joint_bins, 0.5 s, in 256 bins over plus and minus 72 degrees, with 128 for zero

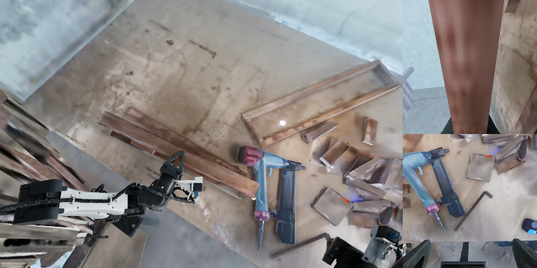R joints -12 78 98 -84 -5 -10, 277 -352 310, 44 1 -90, 0 -100 -1, 94. L joints -52 66 17 44 -59 90, 288 179 212, 99 12 -5, -6 6 -100, 20. Camera 119 -9 955, 34 21 -92, 54 -84 0

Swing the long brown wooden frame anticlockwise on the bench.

128 128 128 128 128 128 255 128 128 128 127 128 128 0
